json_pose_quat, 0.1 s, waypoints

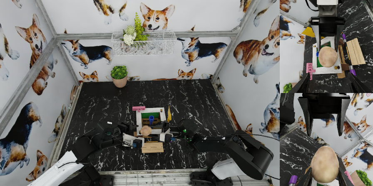R 193 9 209, 9 100 4, 74 -9 67, 44. L 162 80 250, 41 -74 -53, -74 8 -67, 66. Camera -130 61 891, 64 -1 -76, -3 -100 -1
{"right": {"position": [0.193, 0.009, 0.209], "rotation": [0.263, -0.308, -0.620, -0.672], "gripper": 0.044}, "left": {"position": [0.162, 0.080, 0.250], "rotation": [0.037, 0.477, -0.733, 0.483], "gripper": 0.066}}

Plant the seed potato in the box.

{"right": {"position": [0.193, 0.009, 0.210], "rotation": [0.264, -0.310, -0.619, -0.671], "gripper": 0.000}, "left": {"position": [0.174, 0.067, 0.240], "rotation": [0.039, 0.474, -0.734, 0.485]}}
